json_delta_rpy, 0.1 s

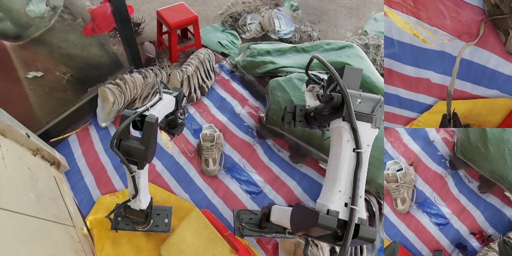R 267 -281 476, 47 -2 -88, -4 -100 1, 92. L 350 149 208, -5 3 -100, -44 -90 0, 3. Camera -109 38 1011, 53 3 -85, 4 -100 0

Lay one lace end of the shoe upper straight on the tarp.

{"left": {"position": {"x": 4.2, "y": 8.1, "z": -3.9}, "rotation": {"roll": 0.0, "pitch": 0.0, "yaw": -2.2}, "grip": 0.00}}
